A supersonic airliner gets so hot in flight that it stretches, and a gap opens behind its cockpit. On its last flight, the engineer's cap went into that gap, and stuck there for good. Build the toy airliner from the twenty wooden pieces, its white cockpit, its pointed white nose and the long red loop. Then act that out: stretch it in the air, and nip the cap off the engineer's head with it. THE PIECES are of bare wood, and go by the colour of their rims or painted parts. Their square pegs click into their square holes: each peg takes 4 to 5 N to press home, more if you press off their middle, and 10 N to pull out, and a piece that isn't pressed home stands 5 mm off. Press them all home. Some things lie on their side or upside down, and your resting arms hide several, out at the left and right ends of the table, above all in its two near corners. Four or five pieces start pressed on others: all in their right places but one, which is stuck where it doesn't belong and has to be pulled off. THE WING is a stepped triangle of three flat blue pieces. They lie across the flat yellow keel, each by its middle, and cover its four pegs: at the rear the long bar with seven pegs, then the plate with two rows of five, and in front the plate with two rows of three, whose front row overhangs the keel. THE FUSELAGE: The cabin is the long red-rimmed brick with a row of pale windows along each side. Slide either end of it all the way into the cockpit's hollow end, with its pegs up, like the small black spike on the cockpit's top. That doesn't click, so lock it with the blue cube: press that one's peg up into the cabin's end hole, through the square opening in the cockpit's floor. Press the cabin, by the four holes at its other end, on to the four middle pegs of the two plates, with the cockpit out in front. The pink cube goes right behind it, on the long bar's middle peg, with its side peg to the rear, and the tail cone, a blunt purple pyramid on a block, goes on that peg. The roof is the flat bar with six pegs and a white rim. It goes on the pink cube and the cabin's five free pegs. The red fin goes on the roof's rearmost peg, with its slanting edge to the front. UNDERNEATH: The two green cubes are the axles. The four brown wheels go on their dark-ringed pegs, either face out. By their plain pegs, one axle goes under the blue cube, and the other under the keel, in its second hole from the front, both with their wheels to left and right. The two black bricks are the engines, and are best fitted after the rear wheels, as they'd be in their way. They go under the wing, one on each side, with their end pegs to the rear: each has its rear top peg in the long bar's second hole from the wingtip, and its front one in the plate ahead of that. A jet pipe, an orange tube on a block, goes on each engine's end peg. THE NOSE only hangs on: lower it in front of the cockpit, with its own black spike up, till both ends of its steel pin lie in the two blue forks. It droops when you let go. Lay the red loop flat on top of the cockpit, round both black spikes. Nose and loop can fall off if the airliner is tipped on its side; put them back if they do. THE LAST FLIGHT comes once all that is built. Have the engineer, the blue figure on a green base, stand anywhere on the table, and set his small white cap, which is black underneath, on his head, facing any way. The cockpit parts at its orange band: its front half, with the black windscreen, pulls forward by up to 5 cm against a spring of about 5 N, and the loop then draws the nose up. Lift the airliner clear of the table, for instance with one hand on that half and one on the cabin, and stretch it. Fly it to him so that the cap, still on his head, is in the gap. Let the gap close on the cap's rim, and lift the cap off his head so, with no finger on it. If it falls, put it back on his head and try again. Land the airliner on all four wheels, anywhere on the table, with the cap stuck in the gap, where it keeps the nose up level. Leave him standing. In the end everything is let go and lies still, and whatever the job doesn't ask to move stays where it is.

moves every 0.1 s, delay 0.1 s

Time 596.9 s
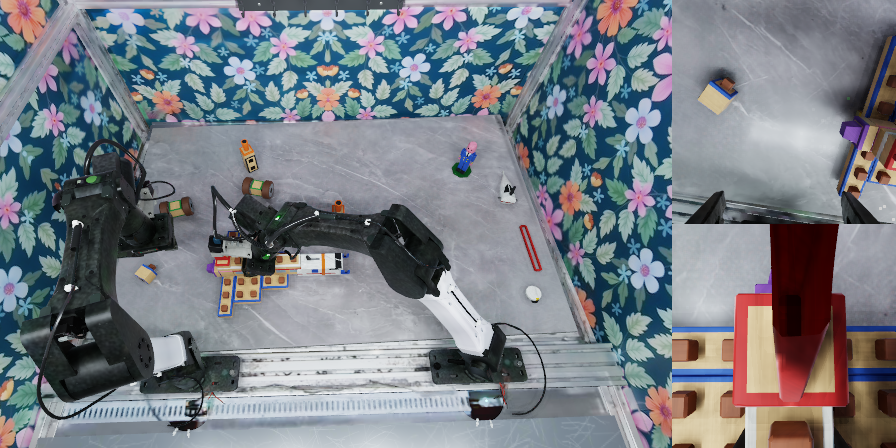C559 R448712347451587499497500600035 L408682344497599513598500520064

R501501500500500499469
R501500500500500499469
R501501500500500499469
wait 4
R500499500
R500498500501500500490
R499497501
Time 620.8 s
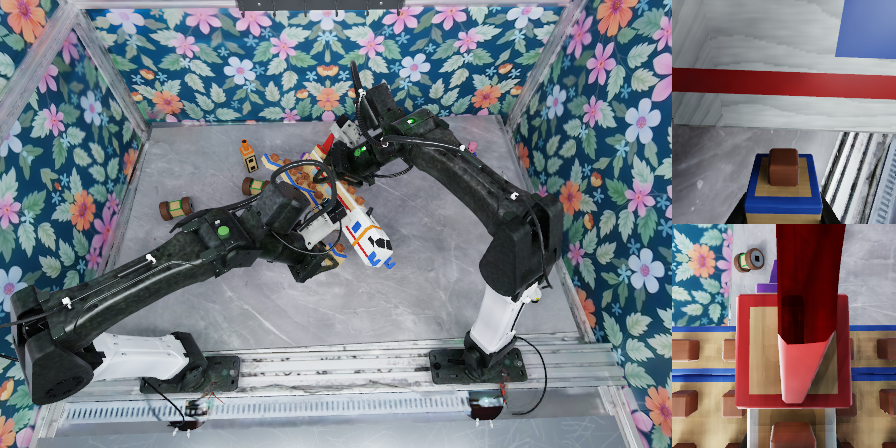C559 R493660373428570504569570519032 L499667332565574518546481413032

R500496500 L504486506504499496490
R500496500 L504486506504499496490
R500496500 L505486505504499496490
R500497500 L505486504504499496490
L505486505504499496490
L504486506504499496490
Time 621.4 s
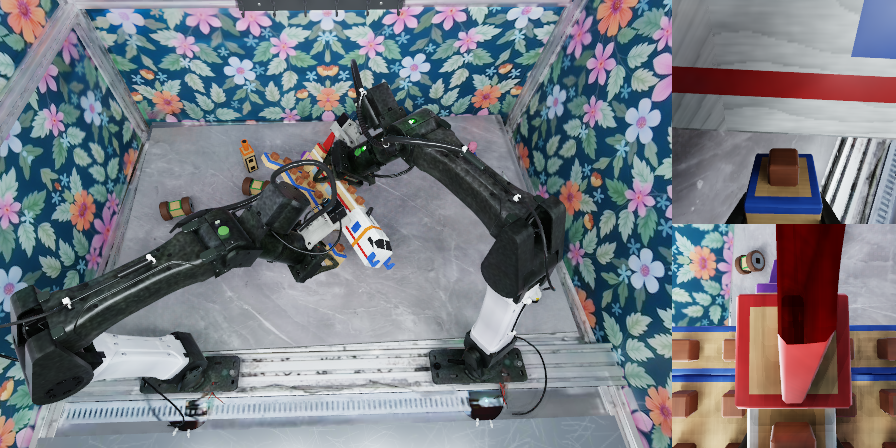C559 R493659373428570505569570519032 L499667332565574518546481413032

L504486506504499496490
L505486505504499496490
L503490503506500496490
L501493502507501497490
L503490504507501497490
L505487506506501497490
L508482508506501496490
L510480509506501496490
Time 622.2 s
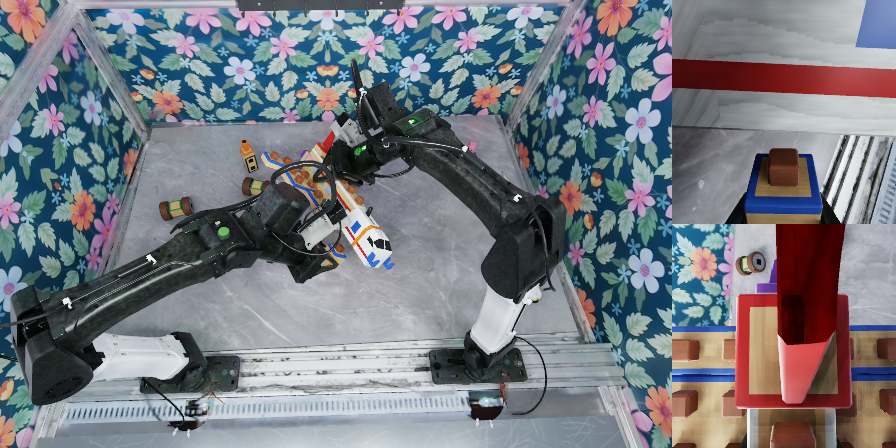C559 R493659373428569506569570519032 L499667332564574518546482413032

L510480509505500496490
L509483507505500497490
L507485506504500498490
L506486506504500498490
L505487505504500498490
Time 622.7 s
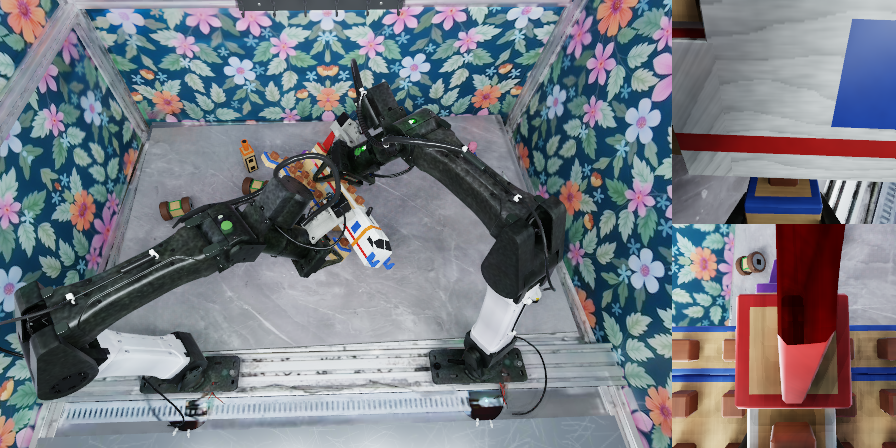C559 R493659373428569506569570519032 L501664334566573519545482413032

L504489504504500498490
L503490503504500498490
L503490504504500498490
L503490504504500498490
L503490504504500498490
L503490504504500498490
L503490504504500498490
L503491503504500498490
L503493502503500498490
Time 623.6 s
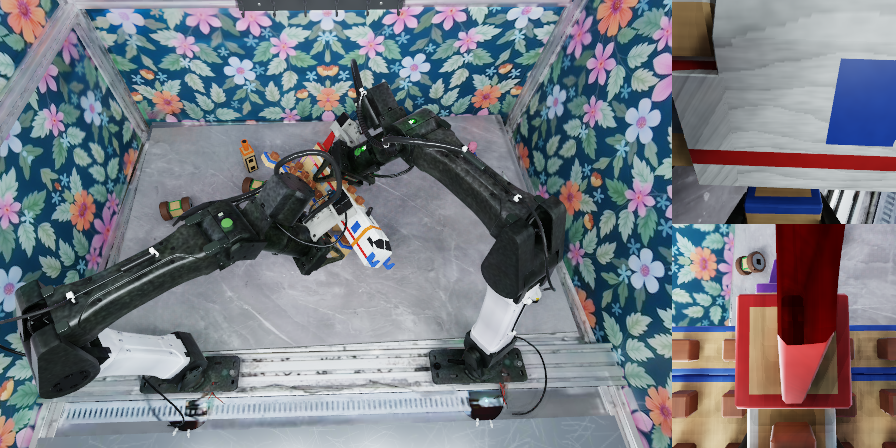C559 R493659373428570506569570519032 L502663335566572520545483412032

L502495501
L502496501
L502495501
L502495501
L502495501
L502495501
L502495501
L502495501
L502496501
L502496501
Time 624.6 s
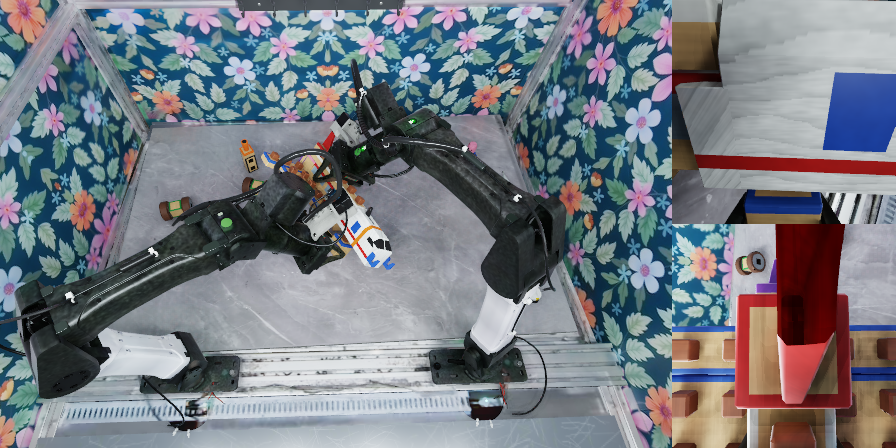C559 R493659373428570506569570519032 L502662335566572521545484412032

L501497500
L500498500
L500498500
hold
hold
L500498500
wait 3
L500498499
L500498499500501500490
L500498499
L500498499
hold
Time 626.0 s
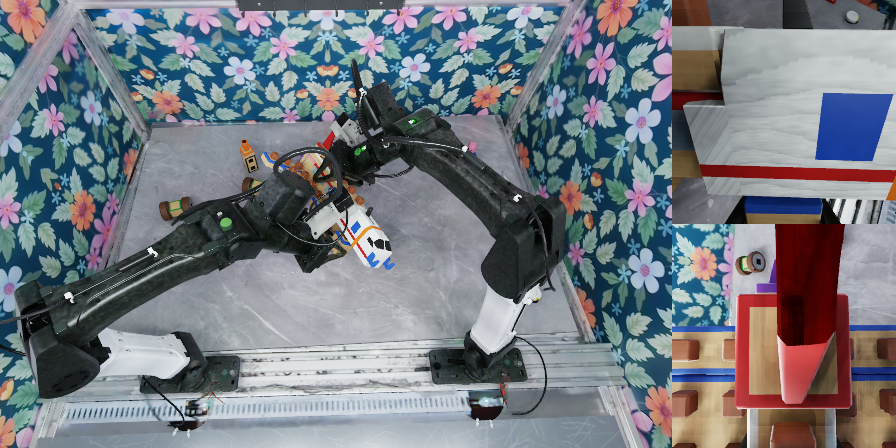C559 R493659373428570506569570519032 L503661336567571522545485412032

L499501498
L499501498
L499502498
L499502498
L499503498
L499503498
L499503498
L499503498
L499503498
L499503498
L499503498
L499503498
L499502498
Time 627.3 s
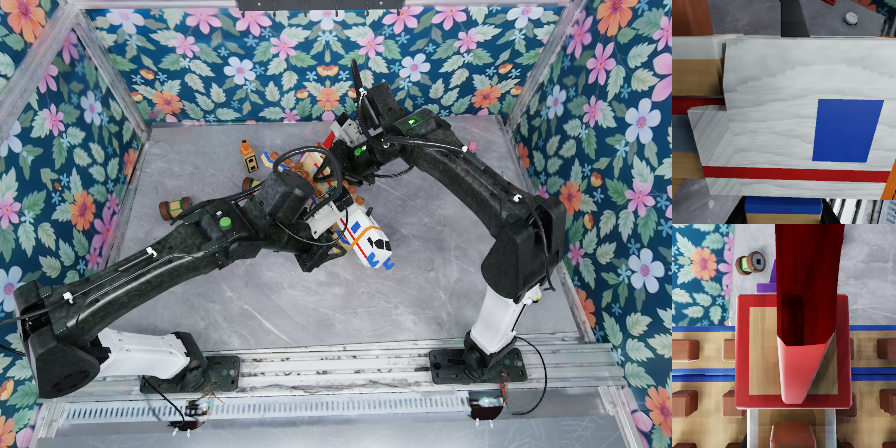C559 R493659373428570506569570519032 L503660336567571522544485412032

L500502499
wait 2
L502499501500500499490
L503497502501500498490
L504495503502500497490
L505493504503500497490
L507492505503500496490
L507491506504500495490
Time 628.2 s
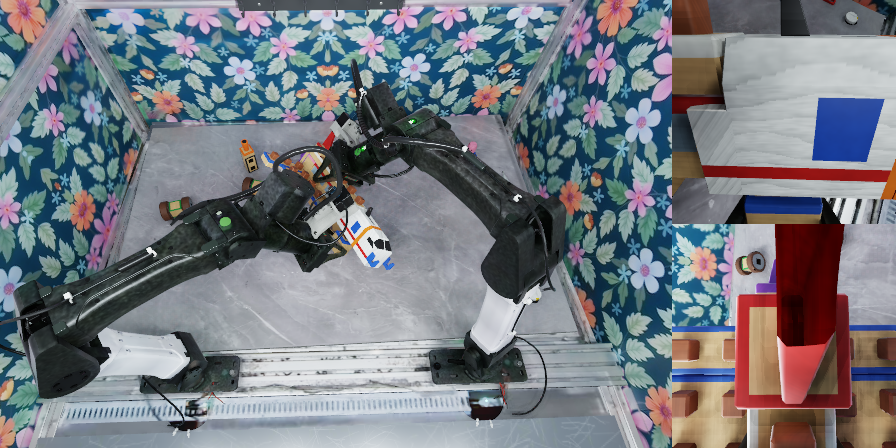C559 R493659373428570506569570519032 L503660336567571522544485412032

L507492505503500496490
L507492505503500496490
L505495504502500497490
L503497502501500498490
L502497502
L502498502
L502497502
L502498502
L502497502
L503497502
L503497502
L502497502
L502497502
L503497502
L503497502
L503497502
L502497502
L502497502
L502497502
L502498502
L502497502
L503497502
L503497502
L503497502
L502497502
L503498502
L503497501
L503497501
L503497502
L502498502
L505501500500501500490
L507504498498502502490
L507504499498502502490
L505504499498502502490
L502509499497501503490
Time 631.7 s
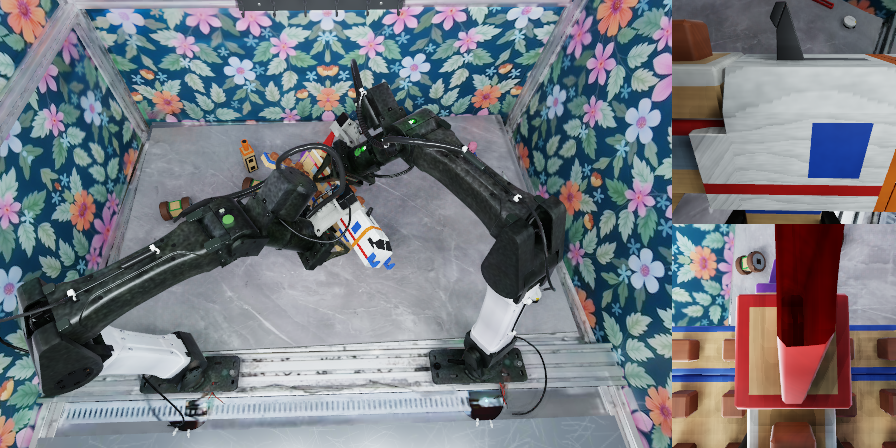C559 R493659373428570506569569520032 L504660336568570522544485411032

L501511501497500503490
L499509503498499503490
L497506504498499502490
L496500502499499500490
L495495500501499499490
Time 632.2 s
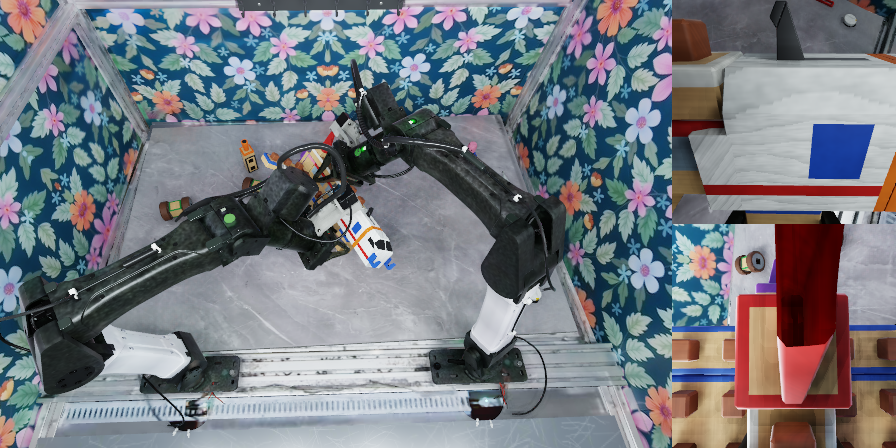C559 R493659373429570506569569521032 L504660336568571521544485411032

L495492498501500498490
L495489496502500497490
L498491495502501498490
L501494493
R501500502 L502498496501501499490
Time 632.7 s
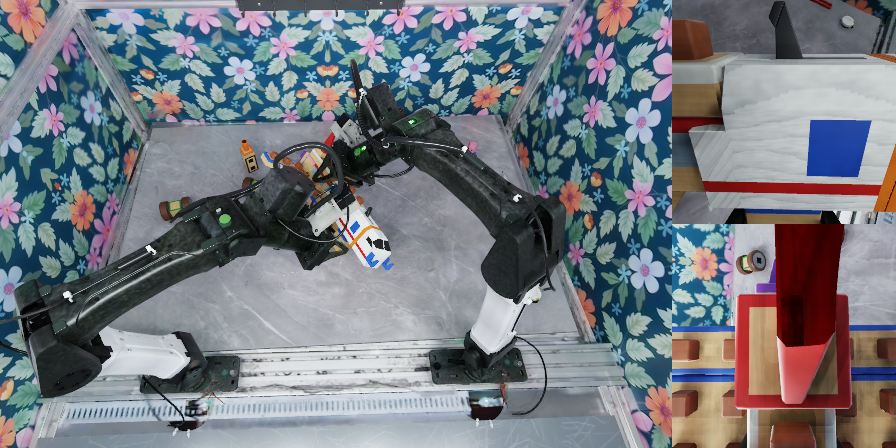C559 R493659373428569505569570517032 L504659336568570521543485411032

R501500502 L502501497500501500490
R501500502 L503503497499501501490
R501500502 L504504497
R501500502 L502504499
R501500502 L500503502499500501490
R501500502 L500503501
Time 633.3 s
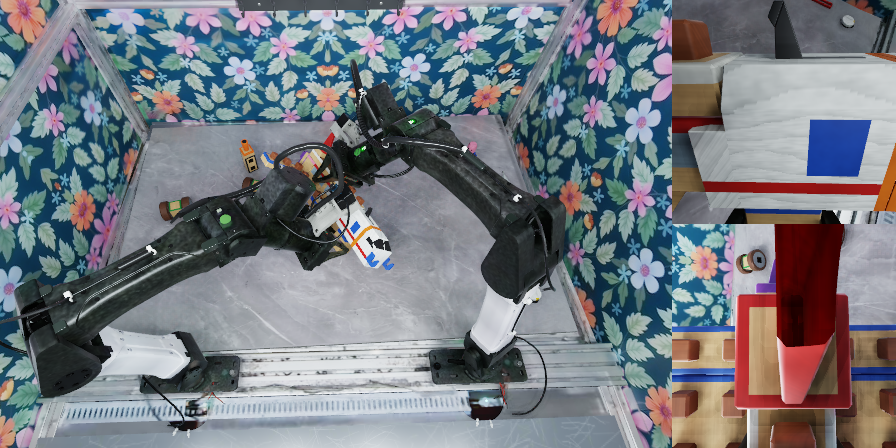C559 R493659373428569505569570518032 L504659336568570521543485411032

R501500502 L501503501
R501500502 L501502500
R501500502 L501503500
R501500502 L501502500
L501502500
L501502500
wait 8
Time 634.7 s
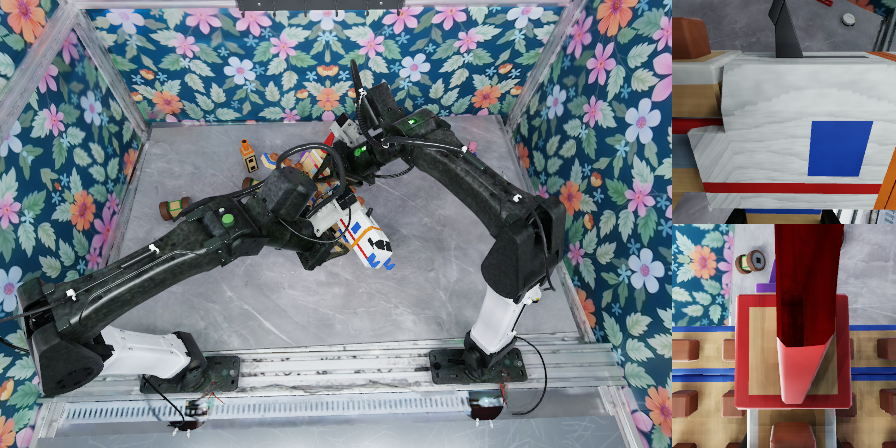C559 R493659373428570505569570520032 L504659336568571521543485411032

R499501500 L503494502502499497490
R498503499499500499490 L507488505503499495490
R498503499 L507488505503499495490
R498504500 L508484507504499494490
R498505500 L510480508505499493490
R497505499 L511478509505499492490
R497506499 L511477509506499491490
R497507499 L512474510507499490490
R496507499499499499490 L513472510507499489490
R496508498 L514469511508499488490
R496509498 L515466512509499487490
R496509498 L515467512509499487490
R496509498 L514467511509499487490
R496509498 L514467511509499487490
R496509498 L514467512509499487490
R496509498 L514467512509499487490
R496509498 L514467511509499487490
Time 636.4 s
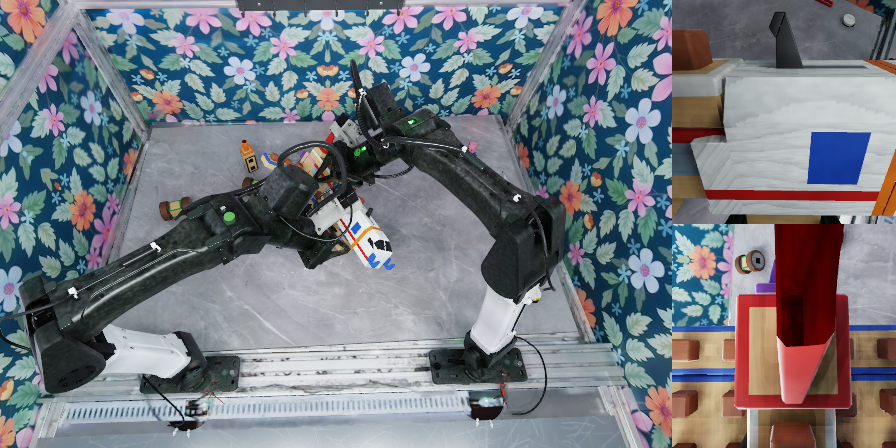C559 R493659373429570505569569520032 L504659336567571521543485411032

R497508499 L515467511509499487490
R499507500 L514467511509499487490
R499507500 L514467511509499488490
R498507498498500498490 L515465514510499487490
R498506496497500498490 L515463516511498486490
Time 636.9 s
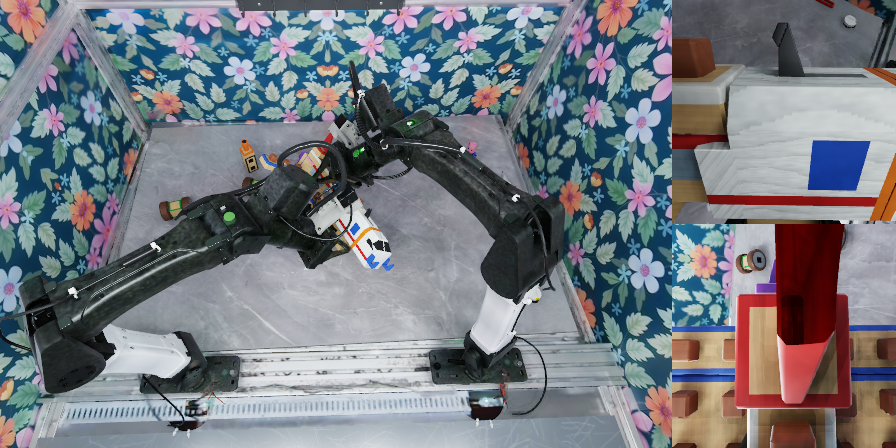C559 R493660373428569505569570520032 L504659336567571521545484412032

R497506494496499499490 L515461518512498486490
R496506493496499499490 L516460520513497485490
R496506492496499499490 L517458520513497485490
R496505492496499499490 L517459520513497485490
R496506492496499499490 L517459520513497485490
R496506492496499499490 L517459519513498485490
R496506492496499499490 L517459519513498485490
R496506492496499499490 L517459519513498485490
R496506492496499499490 L517459519513498485490
R496506492496499499490 L517459519513498485490
R497506492496499499490 L517460519513498485490
R497506492496499499490 L517460519513498485490
R498506492496499499490 L517460519513498485490
R498506492496500499490 L518458521514497484490
R498507492496500498490 L518455522514497483490
R498507492496501498490 L518452524515496482490
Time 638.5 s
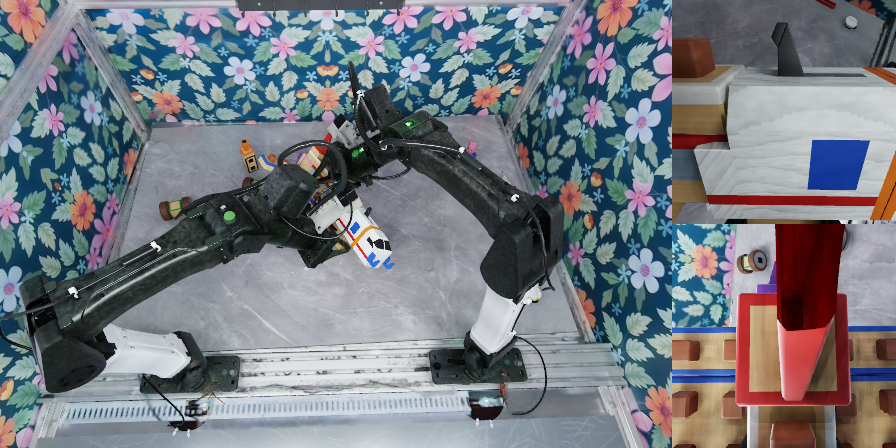C559 R492660373428569505569570520032 L504659337567571521546483413032

R498506493496501498490 L519451524515496482490
R498506492496501498490 L519452524515497482490
R499506492496500498490 L519452523515497482490
R499506492496500498490 L518453523516497482490
R499506491495500498490 L519452523516497482490
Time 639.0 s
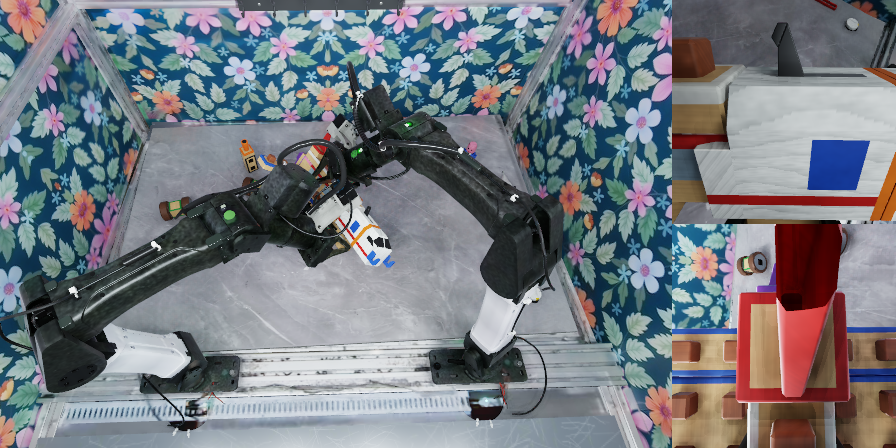C559 R492660373428569506569570521032 L504659337567571522547483413032

R499506491495500498490 L519453523516497482490
R499506491495500498490 L519452523516497482490
R499506491495500498490 L519453523516497482490
R499506491495500498490 L519452523516498482490
R499506492496500498490 L520450523516497481490
R498506493496500499490 L521447523516497480490
R498505493497501499490 L522444524517497479490
R498505493497501499490 L522444524517497479490
R498505493497500499490 L522444524517498479490
R498504493497500498490 L522443524518498479490
R498504493497500498490 L522443523518498479490
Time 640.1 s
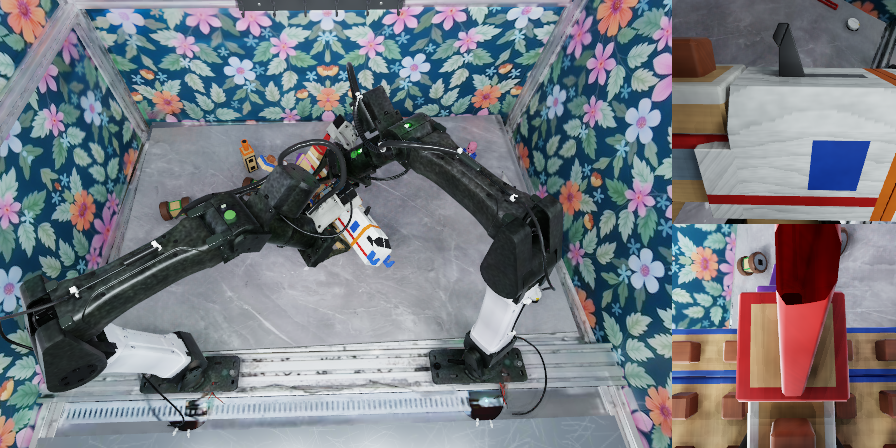C559 R491660373428569506568570520032 L504659337567571522547482414032

R498504493497500498490 L522443524518498479490
R498504493497500498490 L522443523518498479490
R498504493497500498490 L522443524518498479490
R498504493497500498490 L522443524518498479490
R498504493497500498490 L522443523518498479490
R497501494498501499490 L522444523517497479490
R497499495 L522446523516497479490
R497499496 L522446523516497479490
R497499495 L522446523516497479490
R497499495 L522446523516497479490
R497499495 L522446523516497479490
R497499495 L522446523516497479490
R497499495 L522446523516497479490
R497499496 L522446523516497479490
R497499495 L522446523516497479490
R497496497499501501490 L520454520513498481490
R498492499500501502490 L518462517511498484490
R499489499 L515470515509498487490
R500487500500502503490 L512479512507498490490
R501485500501502503490 L509487510504498493490
R502482501501502504490 L506494507502498496490
R502482501501502504490 L506494507502498496490
R503480501501502504490 L503501505501498498490
R504479501502502505490 L501506503499498500490
R504477502502502505490 L499509502498498501490
R504477502502502505490 L499510502
R505476502502502505490 L497513500497498503490
R505476502502502505490 L496515499497498504490
R506475502502502505490 L495518498496498505490
R506474502502503506490 L493520497495498506490
R506473502502503506490 L492523496494498507490
R506472502502503506490 L491524495494498507490
R506472502502503506490 L491524495494498507490
R507473502502503506490 L491524495494498507490
R506472502502503506490 L491524495494498507490
R506472502502503506490 L491524495494498507490
R506472502502502506490 L491524496494498507490
R506472502502503506490 L491523495494498507490
R505472501501503507490 L490521495494498507490
R505471500501503507490 L490520494494499508490
R505471501500503507490 L490520494494499508490
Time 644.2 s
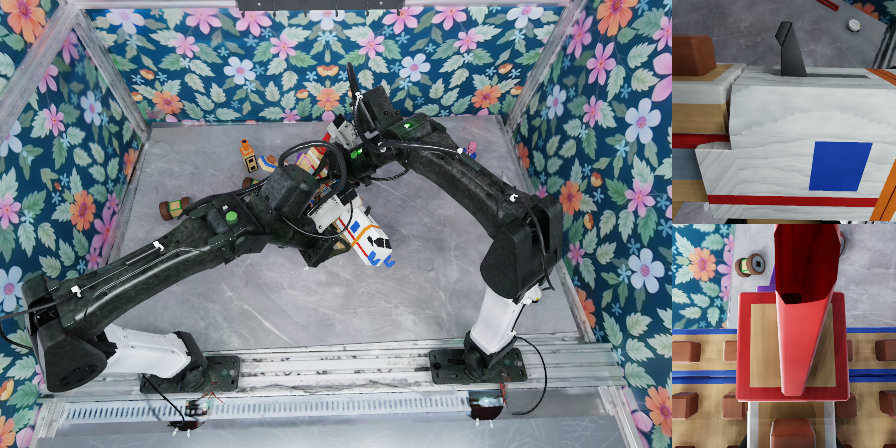C559 R492661374428569507569569522032 L505660337567571522548482414032

R505471500500503507490 L490520494494499508490
R505471500500503507490 L490520494494499508490
R505471500500503507490 L490520494494499508490
R505471500500503507490 L490520494494499508490
R505471500500503507490 L490519495494499507490
R503472499500502507490 L491518495495499507490
R502472498501502507490 L492517495495499506490
R502473498501501507490 L492517495495499506490
R502473498501501507490 L492517494495499506490
R502473498501501506490 L493513496496498505490
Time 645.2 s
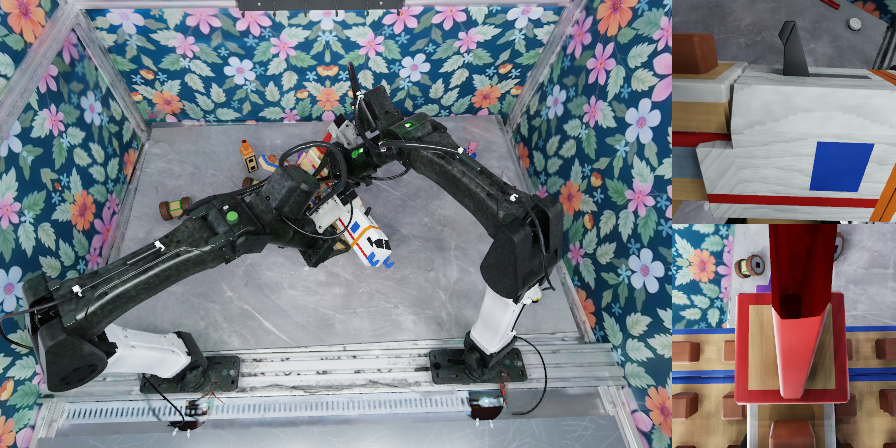C559 R492661374428569507569569521032 L505660337567571522548482414032

R502473499501501505490 L494510497496498503490
R502473499501501505490 L495510497496497503490
R501474498501501505490 L496508497497498502490
R499477497500501505490 L496507498497497502490
R499478497500501505490 L496505498497497501490
R498479497500501505490 L498502499498497500490
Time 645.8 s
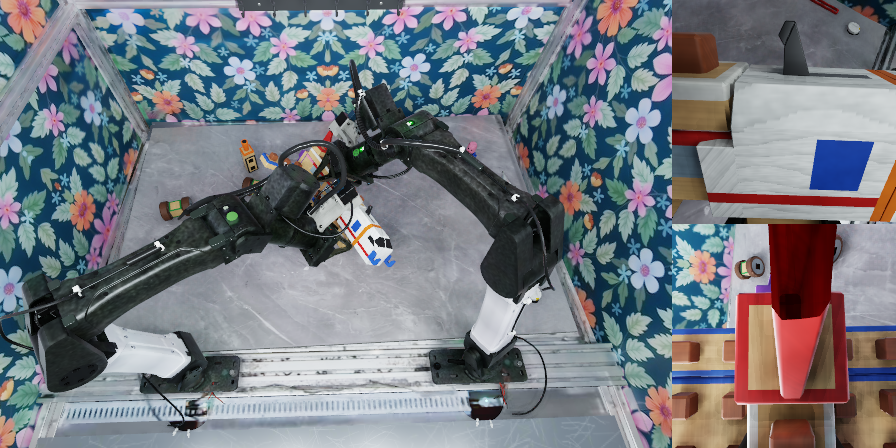C559 R493660374428569508569569521032 L505660338568570523547482414032

R498479497500501505490 L498502499498497500490
R498479497500501505490 L497503499498499501522
R498479497500501505490 L497504498498500502522
R498479497500501505490 L497504498498500502519
R500487497502499502490 L502491501502501498500
R501498498 L505482504505501494500
R501501498 L504483503505501495500
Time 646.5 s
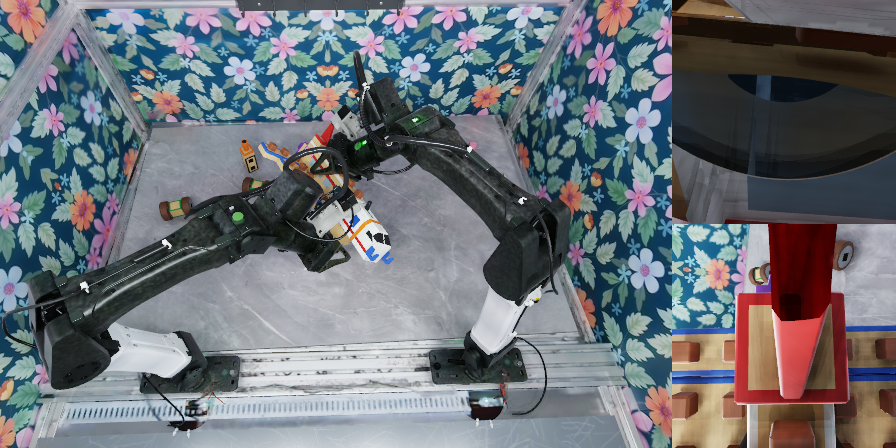C559 R492654374426566509567572519032 L503665336563575519549480415053

R501501498 L504483503505501495500
R501501498 L504483503505501495500
R501501498 L504483503505501495500
R501501498 L504483503505501495500
R500501498 L504484503505501495500
R500501498 L504484503504500495500
R500502498 L504485503504500495500
R501503499 L504486503504500495500
R501503499 L504486504504501496500
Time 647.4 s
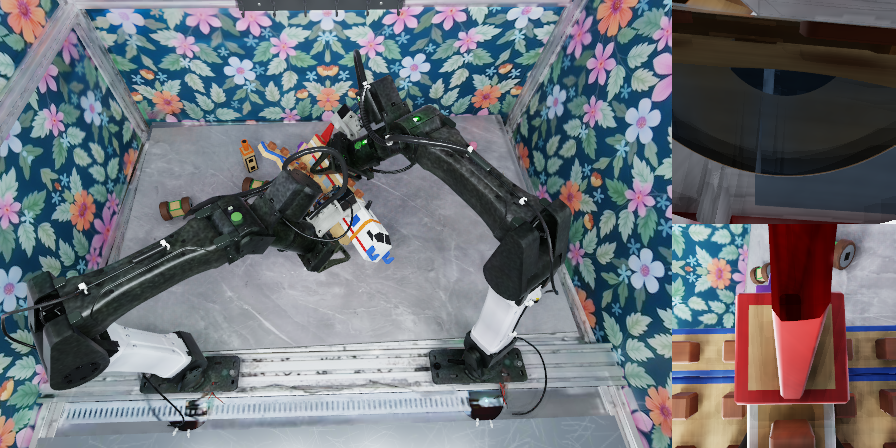C559 R492654374425566509566573519032 L503664336563575519549480415053

R501503499 L504486503504500496500
R501503499 L504486503504500496500
R501503500 L504486503504501496500
R501503500 L504486504504500496500
R501503500 L504486504504500496500
R501503500 L504486503504500496500
R501503500 L504486504504500496500
R501503500 L504486503504501496500
R501503500 L504486503504501496500
R501503500 L504486504504500496500
R501503500 L504486503504500495500
R501503500 L505486504504501495500
R501503500 L505486504504501495500
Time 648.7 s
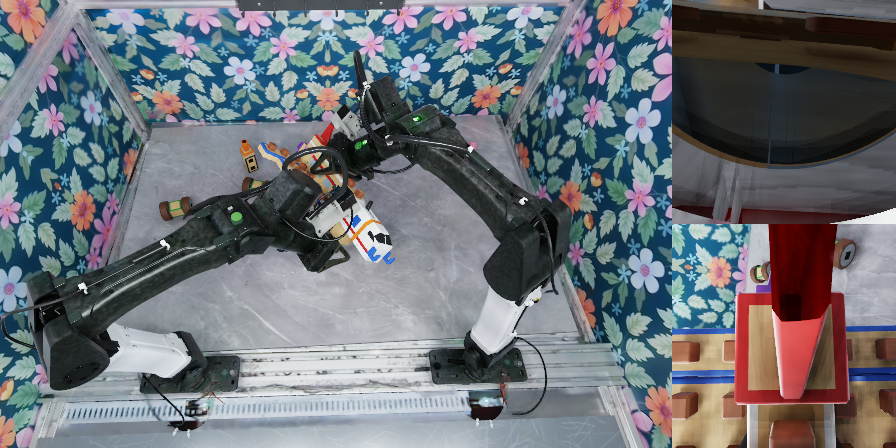C559 R492654374425566509566572520032 L503664336563575519549480415053

R501504500 L505486504504501495500
R500504500 L505486504504501495500
R500504500 L505486504504501495500
R501504501 L498488500502500498500
R501504501 L491490497500500500500
R501504501 L483483494
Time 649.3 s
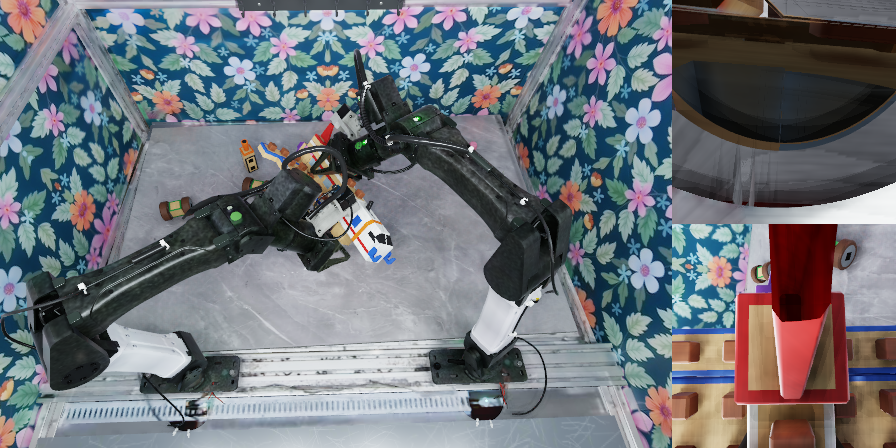C559 R492653374425566509566572520032 L503664336563575520549480415053

R500504500 L477477492
R500504500 L472469489
R500504500 L470466487
R501504501 L477477488
R500509506497501501490 L481483487499503501500
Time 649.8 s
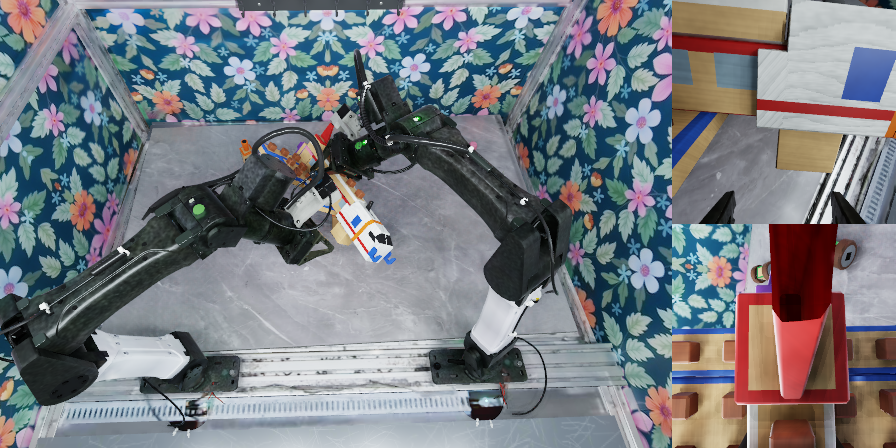C559 R492653374425566509566572520032 L494652335565573522550481416053

R499514510494503502490 L485485487500503500500
R497513516491504507490 L485497500500502504500
R496513523490506510490 L485507512500501507500
R495513527488506512490 L480519521501500510500
R494515528488506512490 L477528524501501513500
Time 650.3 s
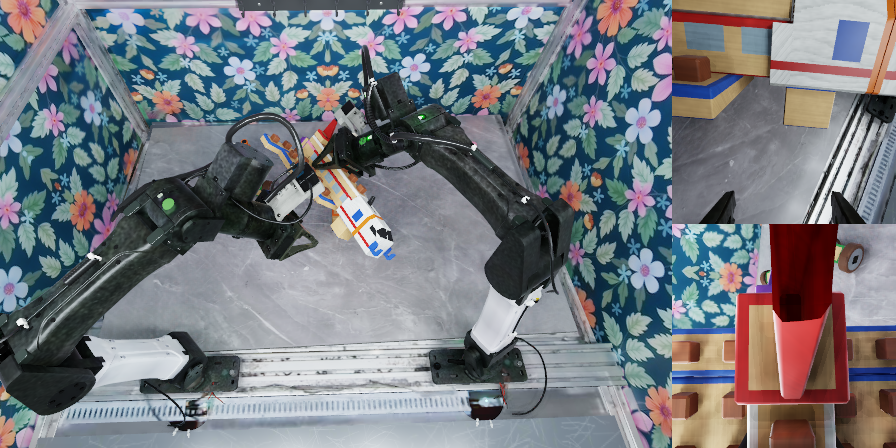C559 R493652376421561509561578516032 L488648336563574524551484416053

R493517527487505513490 L474530524502501514500
R494518521489504509490 L480526516501502512500
R495516521488503510490 L478528516501502512500
R496515523488503511490 L474528519501503513500
R497514527487503513490 L468530524501502514500
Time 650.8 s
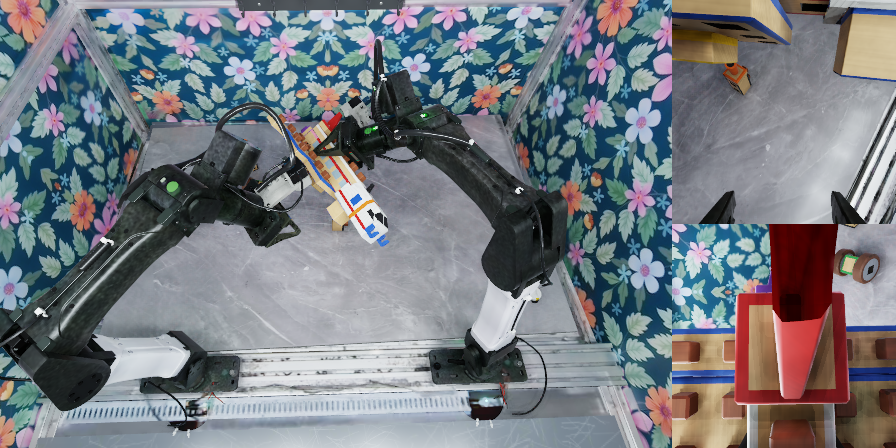C559 R493651383414550508550586505032 L479654345553580528554494416053

R497517523489502510490 L476526516500502512500
R496514524489501510490 L475526513500503511500
R495510525489501511490 L472526513500504512500
R496505529489501513490 L464528518499503513500
R497504526491501511490 L474525512498503511500
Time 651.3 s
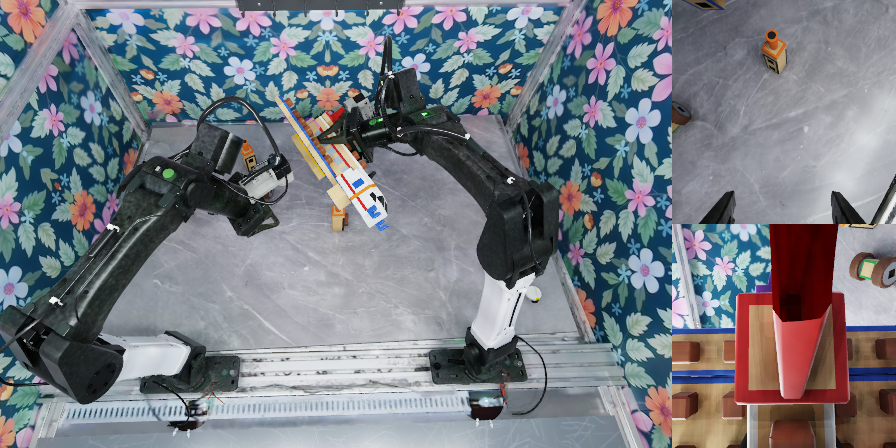C559 R493651390408539506539592495032 L467660354543585532555503416053

R498502528491500511490 L473526508497504511500
R497500528491499512490 L469527507497504511500
R496501531490498514490 L461529510497503512500
R497505525491499510490 L471526506496503510500
R498506521492498508490 L472525504495505510500
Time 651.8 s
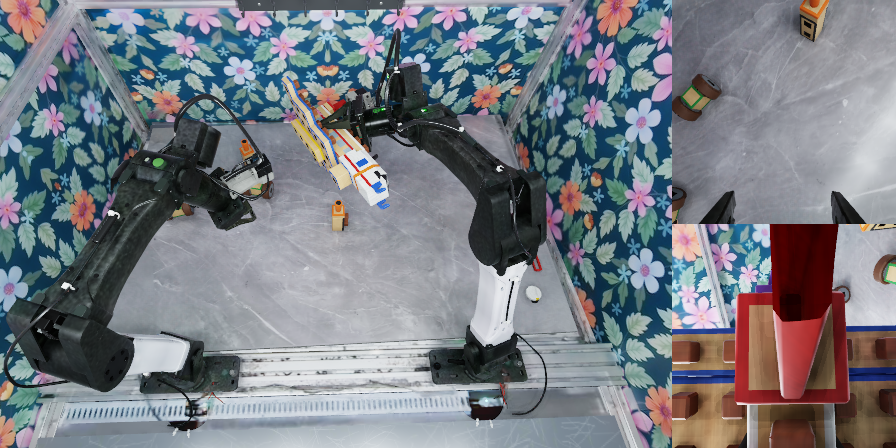C559 R494649399404527503526596486032 L454666360533589532554510416053

R499504518492498508490 L469525504495505510500
R499502518493497508490 L461528505494504511500
R500505518493498507490 L460526510494505511500
R500509518494499505490 L462523513494506511500
R500512517494499504490 L464518517494507511500
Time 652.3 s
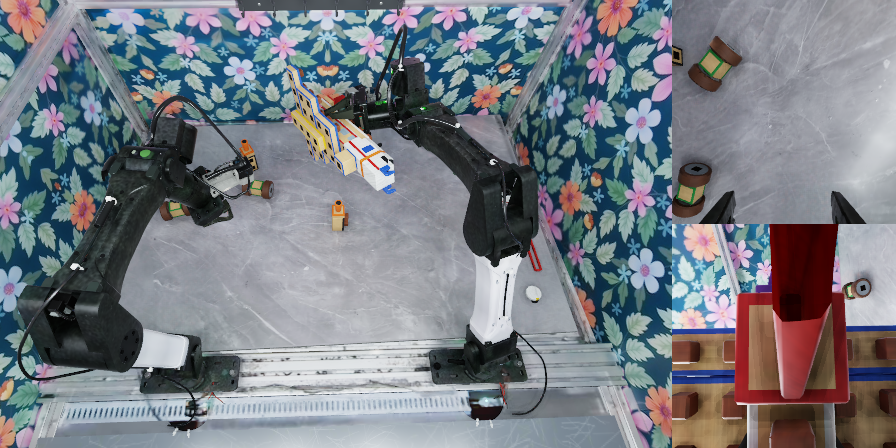C559 R494647403402518499517596480032 L440672365524592530551514415053

R499513515495500502490 L466515521495507511500
R499513513496500501490 L468515523494507510500
R499513512496501500490 L468519522492507510500
R499514511497502500490 L478516513492506508500
R499515512496502500490 L477518511492506507500
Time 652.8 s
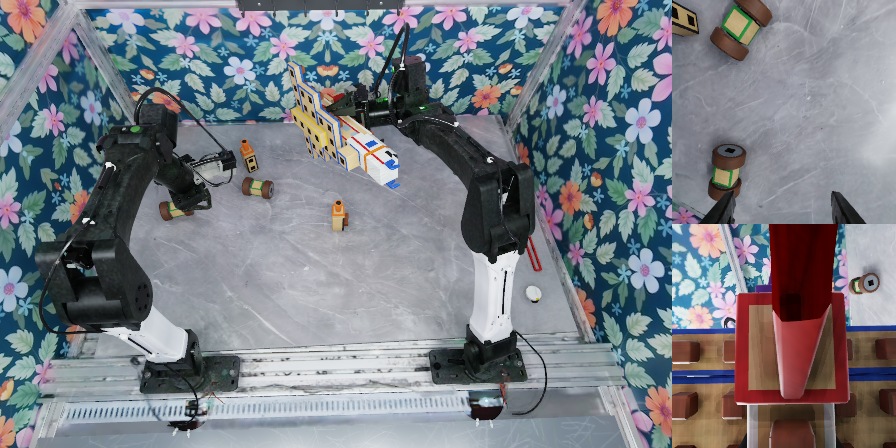C559 R494646404401514496515597479032 L427677376515596525544516412053

R499517512496502500490 L475518511492506507500
R499518512496502499490 L469522517490505508500
R499519512496503499490 L476521511491504506500
R499519512496503499490 L476523508490505506500
R499519512496503499490 L474524507490505506500
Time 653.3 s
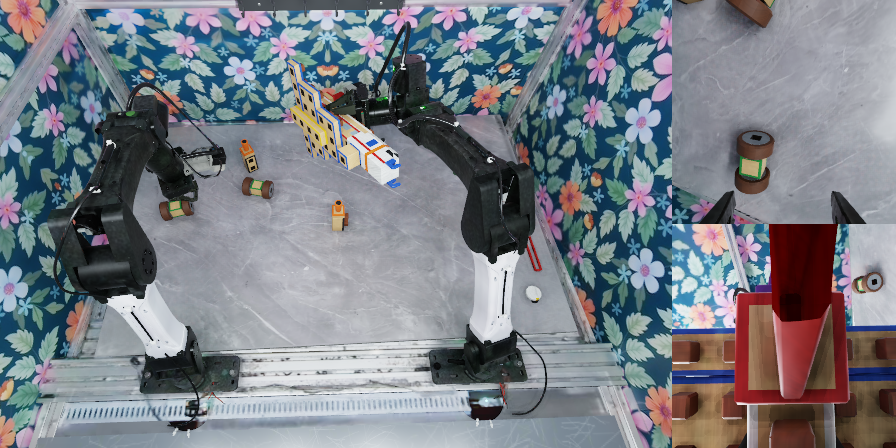C559 R494645404401514496514597479032 L416683384508598519538514409053

R499520512495503499490 L468526512490505506500
R499520512495503498490 L476525506490504505500
R500521512495503498490 L476527503489505504500
R500521512495503498490 L475528502489505504500
R499521512495503498490 L472530504489505504500
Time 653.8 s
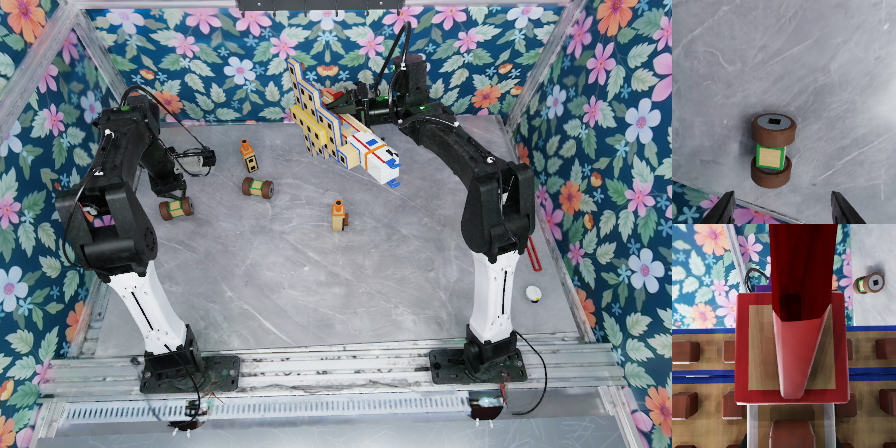C559 R494645404401513496514597480032 L406690390502599513533511406053

R499521512495503498490 L478527499489504503500
R500521512495503498490 L484525497490504503500
R500521512495503498490 L489521497492504502500
R499521512495503498490 L489521498493503502500
R499521512495503498490 L489522498494502501500
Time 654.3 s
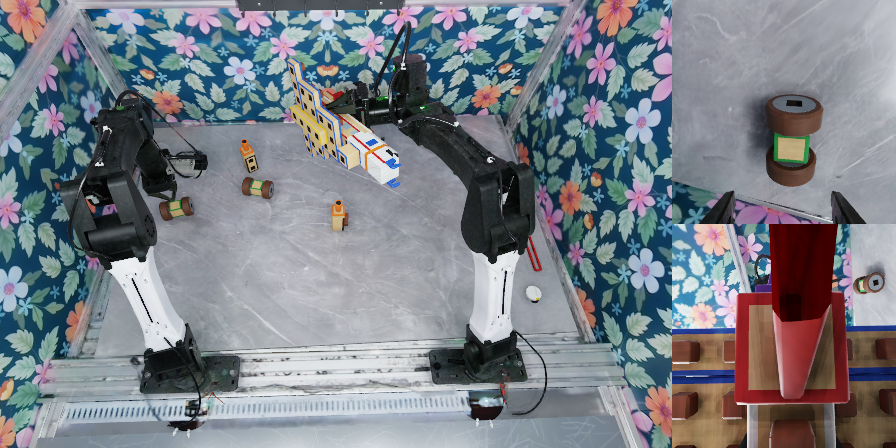C559 R494645404401513496514597480032 L397696393498600508529508405053

R500521512495503498490 L490521498494501501500
R499521512495503498490 L496518496494501500500
R500521512495503498490 L500517494494501499500
R500521512495503498490 L504517492494500498500
R499521512495503498490 L505519490493500498500
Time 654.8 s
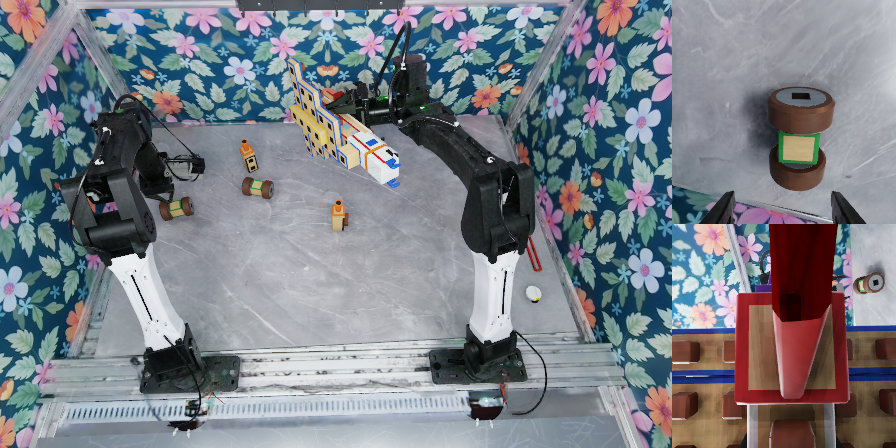C559 R494645404401513496514597480032 L395700394497600506528507404053

R500521512495503498490 L505520489493500498500
R500521512495503498490 L505521489492500498500
R499521512495503498490 L505520489493500498500
R499521512495503498490 L505519490493500498500
R499521512495503498490 L505518490493500498500
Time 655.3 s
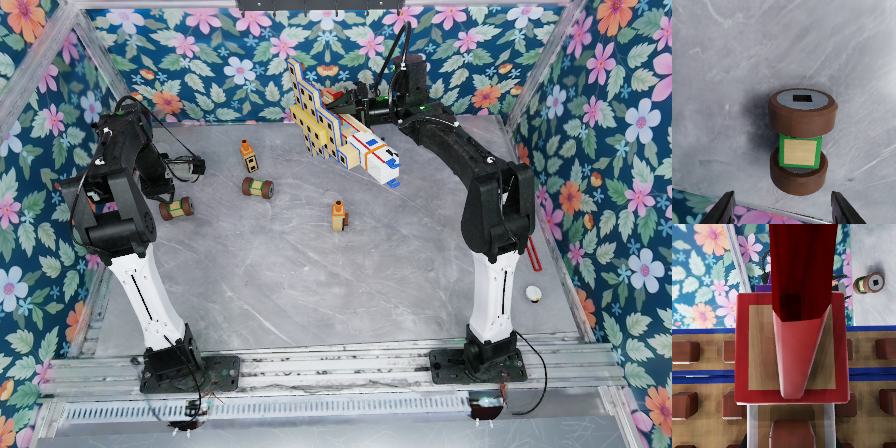C559 R494645404401513496514597480032 L395701394497600506527507404053

R500521512495503498490 L505516490493500498500
R500521512495503498490 L505516490493500498500
R500519511496503498490 L505517489493500498500
R500516510496503499490 L505516489493500498500
R500514509497502499490 L505516489493500498500
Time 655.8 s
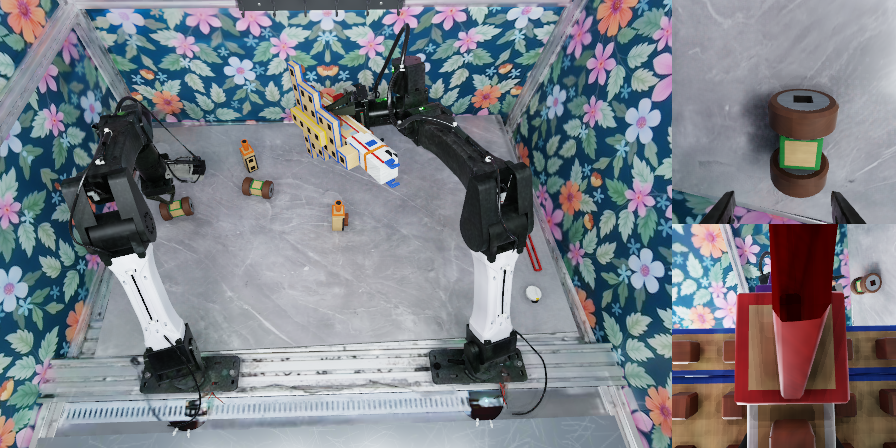C559 R494646404401514496514597479032 L395701394497600507527507404053

R500514509497502499490 L505516489493500498500
R500514509497502499490 L505516489493500498500
R500514509497502499490 L505516489493500498500
R500515509497502499490 L505516489493500498500
R500514509497502499490 L505515489493500498500
R500514509497502499490 L505514490493500498500
R500514509497502499490 L505512491494500498500
